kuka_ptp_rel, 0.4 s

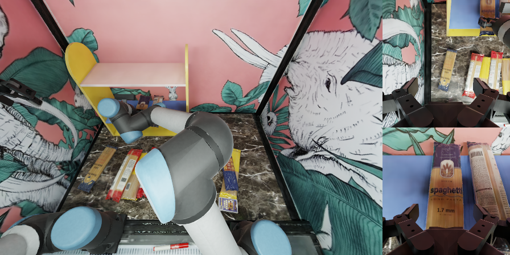R joints -134 -52 81 -152 -116 34, 548 287 198, 65 4 -76, 6 -100 0, 85. L joints -170 -119 97 -83 -92 6, 290 485 486, 26 1 -97, 6 -100 0, 85. Camera -27 -59 798, 63 3 -77, 6 -100 1

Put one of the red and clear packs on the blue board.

R: PTP_REL {A1 0.30, A2 -0.87, A3 0.37, A4 0.60, A5 -0.17, A6 0.30}
R: GRIP(85.0)
